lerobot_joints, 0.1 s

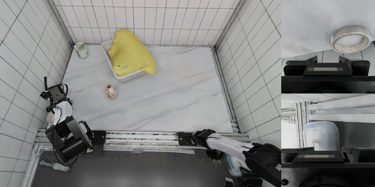R joints -147 123 78 -81 -23 114, -168 -491 39, 66 -2 -75, -75 -4 -66, 63. L joints 36 55 20 -19 -19 -25, 160 488 71, 25 59 -77, -92 39 0, 47. Camera -200 3 887, 49 1 -87, 2 -100 0
{"right_j1.pos": -146.9, "right_j2.pos": 122.8, "right_j3.pos": 77.7, "right_j4.pos": -81.0, "right_j5.pos": -22.8, "right_j6.pos": 114.0, "right_grip.pos": 66, "left_j1.pos": 36.0, "left_j2.pos": 55.1, "left_j3.pos": 19.8, "left_j4.pos": -19.3, "left_j5.pos": -19.5, "left_j6.pos": -25.1, "left_grip.pos": 49}

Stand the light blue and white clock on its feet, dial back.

{"right_j1.pos": -146.8, "right_j2.pos": 122.7, "right_j3.pos": 76.7, "right_j4.pos": -80.1, "right_j5.pos": -22.8, "right_j6.pos": 113.6, "right_grip.pos": 66, "left_j1.pos": 36.0, "left_j2.pos": 55.1, "left_j3.pos": 19.8, "left_j4.pos": -19.3, "left_j5.pos": -19.5, "left_j6.pos": -25.1, "left_grip.pos": 48}
